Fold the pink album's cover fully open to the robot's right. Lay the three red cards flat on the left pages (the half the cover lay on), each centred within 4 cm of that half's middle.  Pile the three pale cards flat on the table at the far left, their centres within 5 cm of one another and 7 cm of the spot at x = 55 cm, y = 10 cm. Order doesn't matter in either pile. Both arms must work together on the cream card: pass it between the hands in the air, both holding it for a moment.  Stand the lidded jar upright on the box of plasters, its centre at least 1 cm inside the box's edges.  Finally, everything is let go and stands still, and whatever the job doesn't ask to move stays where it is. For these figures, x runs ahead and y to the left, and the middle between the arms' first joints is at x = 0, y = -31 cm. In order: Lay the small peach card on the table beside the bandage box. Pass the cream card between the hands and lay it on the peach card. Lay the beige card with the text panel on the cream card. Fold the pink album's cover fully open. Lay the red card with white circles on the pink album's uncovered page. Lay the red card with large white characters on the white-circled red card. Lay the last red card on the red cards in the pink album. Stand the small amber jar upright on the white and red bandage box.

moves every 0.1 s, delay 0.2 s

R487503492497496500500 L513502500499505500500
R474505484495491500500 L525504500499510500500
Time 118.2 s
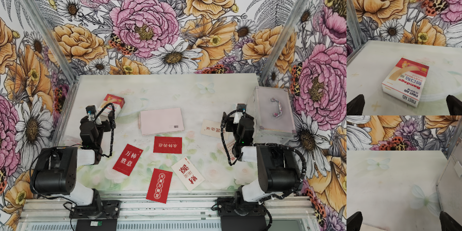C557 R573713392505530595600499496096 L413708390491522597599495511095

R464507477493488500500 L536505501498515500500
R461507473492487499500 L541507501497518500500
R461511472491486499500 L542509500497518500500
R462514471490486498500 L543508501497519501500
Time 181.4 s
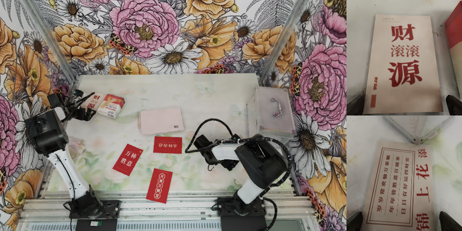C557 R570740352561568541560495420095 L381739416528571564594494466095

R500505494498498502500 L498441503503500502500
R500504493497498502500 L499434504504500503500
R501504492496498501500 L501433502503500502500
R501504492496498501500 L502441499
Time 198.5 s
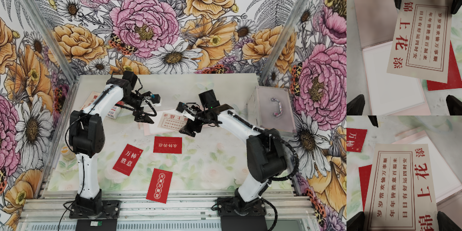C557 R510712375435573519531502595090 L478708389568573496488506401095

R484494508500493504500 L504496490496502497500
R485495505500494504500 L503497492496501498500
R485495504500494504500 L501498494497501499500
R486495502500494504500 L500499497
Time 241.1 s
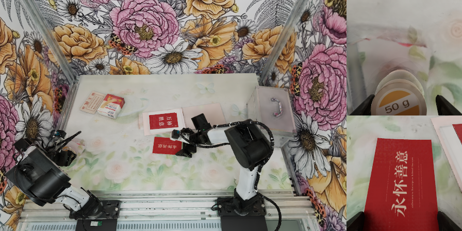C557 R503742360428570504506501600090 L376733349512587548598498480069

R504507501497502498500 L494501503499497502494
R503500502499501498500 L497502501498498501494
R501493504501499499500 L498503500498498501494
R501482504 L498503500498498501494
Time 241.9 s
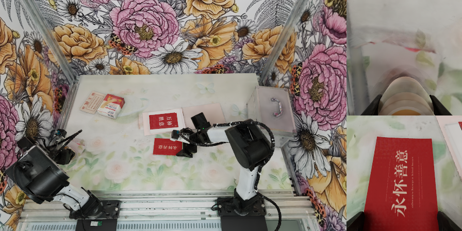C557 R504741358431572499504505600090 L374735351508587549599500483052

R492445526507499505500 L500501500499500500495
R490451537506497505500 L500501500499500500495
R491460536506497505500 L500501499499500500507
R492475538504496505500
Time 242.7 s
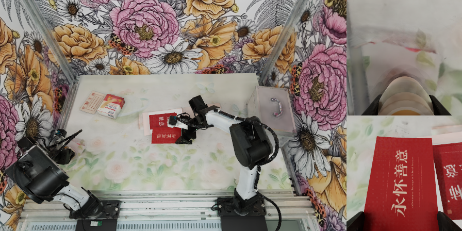C557 R502728370433575496499505600090 L374735351508587549599500484051

R490484547505492508500 L499478500
R491487546504492507500 L500470502
R492490542503493507500 L499464504504501501500
R493490537503494507500 L500463504505501502500
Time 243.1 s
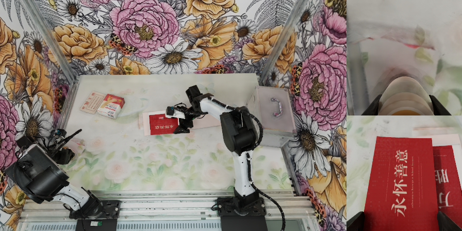C557 R500730382434574492493504600090 L374734349509589546599498484051

R496487525503496507500 L500470504505501501500
R498490517502497507500 L501479503504501501500
R498491515503498507500 L501484503504501500500
R496494517504499507500 L500486504505501501500
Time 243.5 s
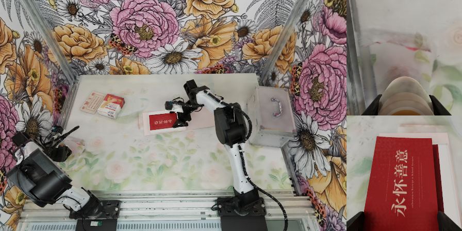C557 R498734393434574488486504599090 L373728350508589546599499484051

R497494517504500507500 L499485506506501502500
R497491517504500507500 L498485506506501502500
R497489517505501507500 L498486506506501502500
R498491516505501507500 L499489506505501501500
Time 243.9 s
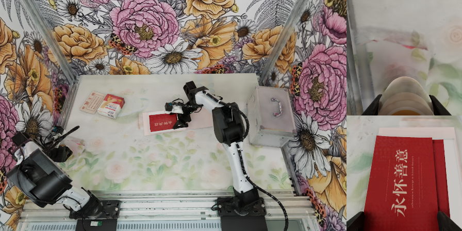C557 R498737393434574485484506598090 L374727349509589545599498484051

R499493515505502506500 L501494504503501500500
R499496514505502506500 L501498502
R499496514504502506500
R500495513504502505500
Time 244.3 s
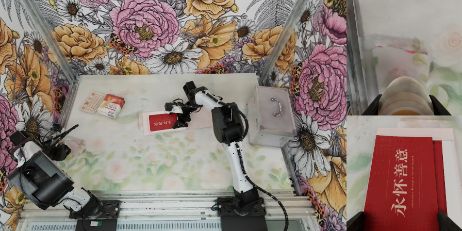C557 R497738394433573485483505598090 L374724350508587548599500483051

R500494513503502504500
R500495512503502504500
R500494512503502504500
R501494512503502504500
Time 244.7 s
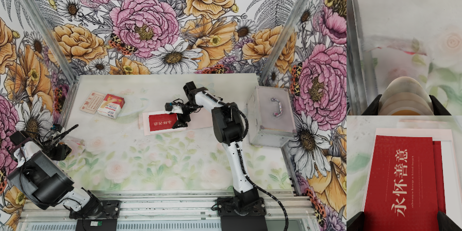C557 R497738394433572486483504598090 L374724351509587548599499483051

R501494511503502504500
R500494509502501503500
R499495506
R498495503
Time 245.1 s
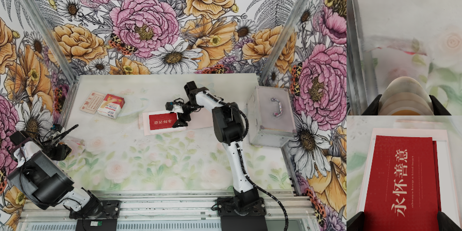C557 R497738396431572487484502599090 L374724351509587548599500483051

R498495501
R498495501
R498495501
R499496500
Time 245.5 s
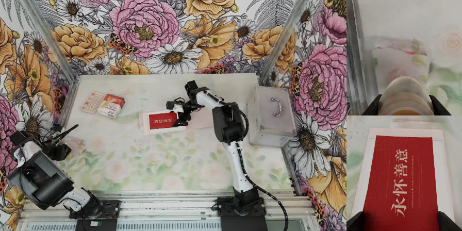C557 R498738397430571488484501599090 L374724351509587548599500483051

R499498498
R500500498
R500500498
hold
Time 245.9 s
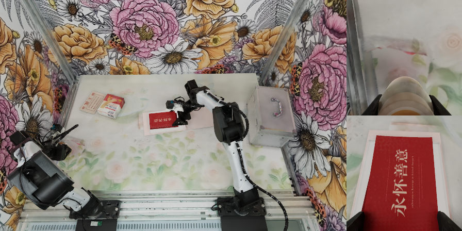C557 R497737398430570489484500599090 L374724351509587548599500483051

hold
hold
hold
R500500500500500500514 L506493511500502500500
R500500500500500500507 L513485523500505500500
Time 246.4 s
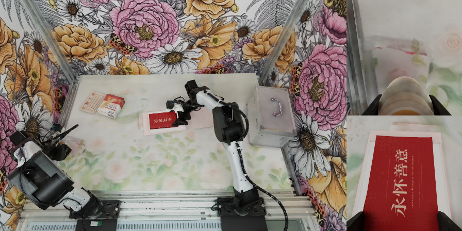C557 R497737397430570488484501599090 L374724351509587548599500483051

R500500500500500500505 L514483526500506500500
L518490529499505499500
L520500528497504498500
L522507532496505497500
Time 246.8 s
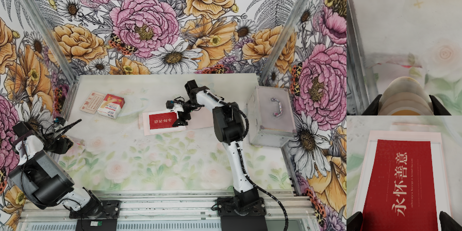C557 R497737397430570488484501599095 L377718358510586550597503475051

R500492500 L522508535496506498500
R500485500 L519506536497505499500
R500478500 L518504537498505500500
R501467500 L517504539498505500500
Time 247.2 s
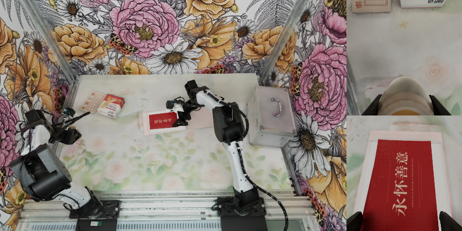C557 R497737397430570488484501599095 L386717369517586548594501465051

R502457499 L517505539498505500500
R503448498 L517506539498505500500
R515450492503500501500 L519506537497505500500
R528456484504500501500 L519506536497505500500
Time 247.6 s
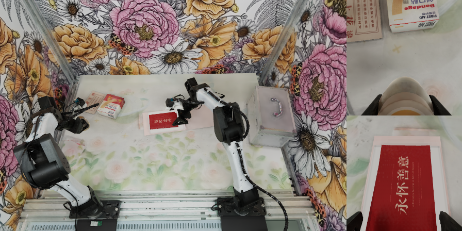C557 R497732397431571486484504599095 L393716382521586546590501456051

R538464478503500501500 L519507535497505500500
R531475483503499501500 L513509523496503499500
R529481483504498501500 L512510522496503499500
R530485480504497500500 L514510524496503499500
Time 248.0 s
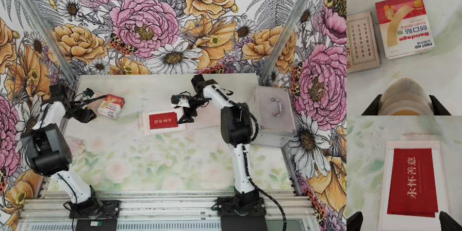C557 R505722393430571487486505599095 L400715395525586545585502448051

R535484474503497500500 L518509531496505500500
R527480481505497501500 L517510525496504500500
R530480482506498501500 L517511524496505500500
R532482478505498501500 L516511524495505500500
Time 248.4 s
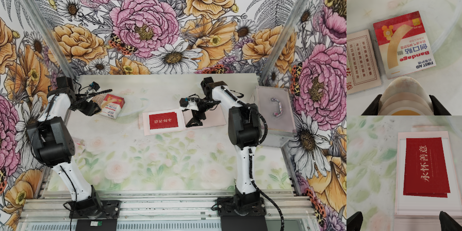C557 R515721387431571486486506599095 L404714404528586543582502442051

R536484473503497500500 L518511530496506500500
R529484479504497500500 L515512522496505500500
R528484480504497500500 L514517515495505500500
R526487478503497500500 L511520510495504500500
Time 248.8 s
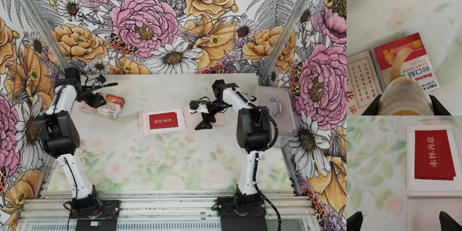C557 R525718381430571487487505599095 L410713414531585542578503437051

R525487477502497500500 L509521512496503500500
R523488479502497500500 L509521510496503500500
R520488481503497499500 L509519508496503500500
R516490482503497499500 L507517507497503500500
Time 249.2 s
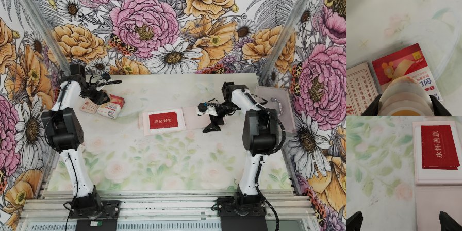C557 R533716377430570488487504599095 L413715419532586539575502434051

R510491486502497499500 L504519504497502500500
R506492490502497499500 L503521502
R503493492502497499500 L503523501
R503493493502498498500 L503523501
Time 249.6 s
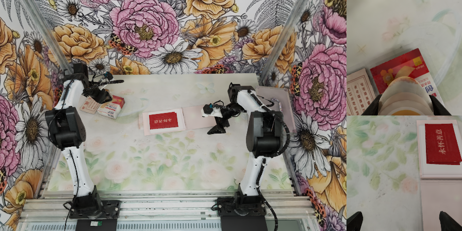C557 R537715374429570488486503599095 L414717421533586538574501433051

R503494493 L503525501
R503494493 L503526501
R503495494 L503526500
R502497496 L503523500
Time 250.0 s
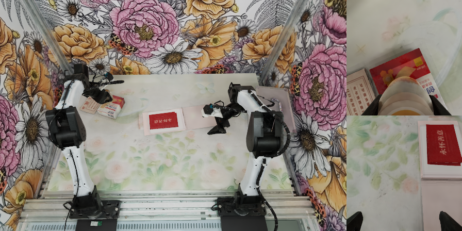C557 R538715374429570488485503599095 L414718421533586538574501433051

R502500497 L503521500
R501502498 L503521499
L503519498
L502512498
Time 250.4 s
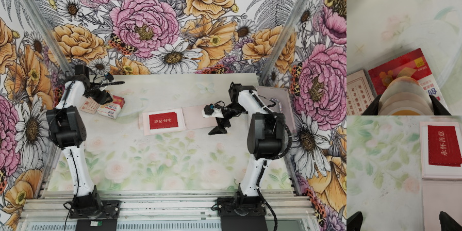C557 R538713372430571488484502599095 L415720422533587538574501433051

L500503500
L499499501
hold
hold
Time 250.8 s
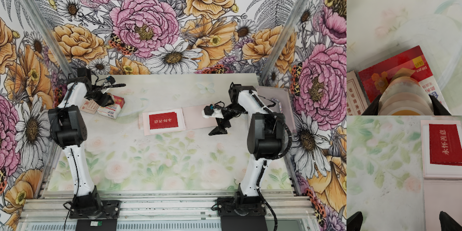C557 R538714372431571487484502599095 L415724421534587535573499432051

hold
L499499500500500500540
L499499500500500500540
L499500500500500500526
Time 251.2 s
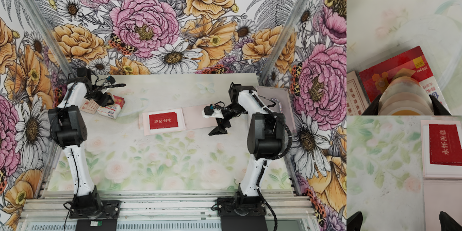C557 R538714372431571487484502599095 L415724421534587536573499432051

L500499500500500500505
L500499500
hold
hold
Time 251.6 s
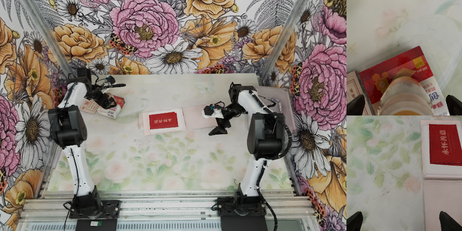C557 R538714372431571487484502599095 L415724421534587536573500432094

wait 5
L495484494
L489468489
L486452484
L482439482
L480429477
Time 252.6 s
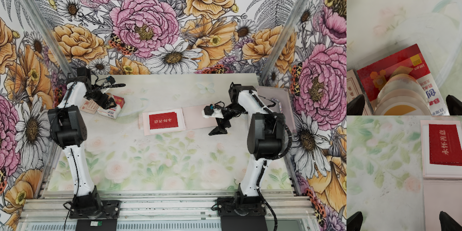C557 R538714372431571488484502599095 L415723420534588534573498431094

L480424473
L489442477
L497464481
L503483485
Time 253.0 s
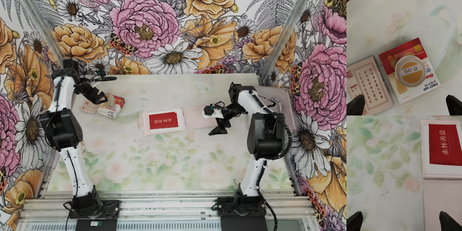C557 R538714372431571488484502599095 L407706417532587536574501432094

L504490489
L503489493
L503489495
L502489496
